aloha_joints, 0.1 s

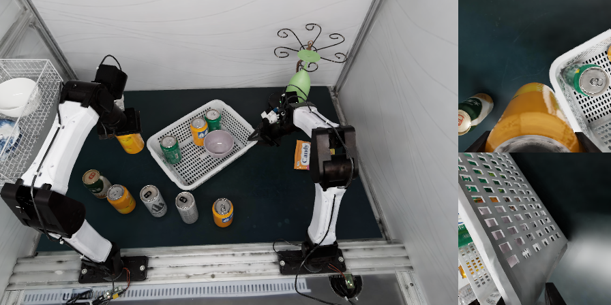R joints 4 117 86 -46 -46 20, 414 -153 90, 10 73 -68, -15 -66 -73, 21. L joints -14 95 105 -81 -8 -21, 347 251 251, 33 6 -94, 16 -99 -1, 66. Camera -151 -40 892, 54 -2 -84, -4 -100 0
[-0.236, 1.666, 1.825, -1.413, -0.140, -0.365, 0.74, 0.062, 2.048, 1.502, -0.803, -0.809, 0.358, 0.24]

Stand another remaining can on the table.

[-0.163, 1.515, 1.657, -1.306, -0.167, -0.407, 0.57, 0.072, 2.063, 1.514, -0.750, -0.858, 0.392, 0.00]
